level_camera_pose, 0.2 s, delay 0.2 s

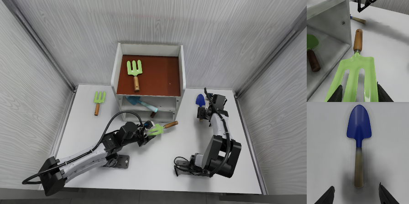R 325 891 438, 4 87 48, 100 1 -10, 64. L 7 866 304, 78 50 37, 44 -4 -89, 47. Camera 976, 2 87 50, 100 -2 0
R581723359504587548600501490064 L502716326578550537544496411047

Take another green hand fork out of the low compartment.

R578723356497588547600500507064 L517719324591541503505496400036
